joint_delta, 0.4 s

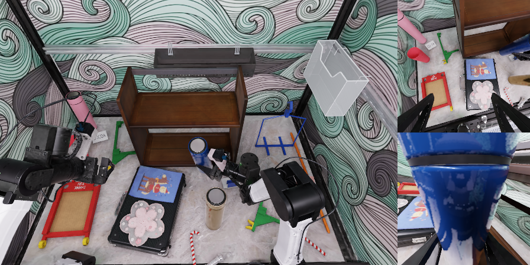R joints 18 108 34 70 -45 -17, 363 -68 159, 48 88 -4, 86 -45 25, 64. L joints -14 60 82 -73 0 0, 236 245 323, 61 -14 -78, -23 -97 -1, 99. Camera -127 -54 880, 65 0 -76, -1 -100 -1

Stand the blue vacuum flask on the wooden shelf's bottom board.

R578567482607669610460
